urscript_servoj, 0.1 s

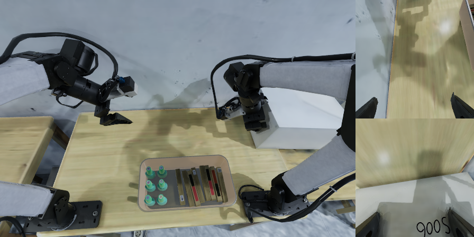R joints 17 92 58 -57 29 -68, 275 -310 73, 13 -45 -88, 98 -4 17, 92. L joints -16 82 60 -47 37 71, 272 129 155, 13 -66 -73, -98 0 -18, 92. Camera -84 2 572, 59 -5 -80, -6 -100 2
servoj([0.3006, 1.6053, 1.0182, -0.9975, 0.5017, -1.1854]) # right
rq_move(0) # right
servoj([-0.2755, 1.4232, 1.0537, -0.8153, 0.6539, 1.2368]) # left
rq_move(0) # left

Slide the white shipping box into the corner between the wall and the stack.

servoj([0.0989, 1.5136, 0.9128, -0.8961, 0.5538, -1.4514]) # right
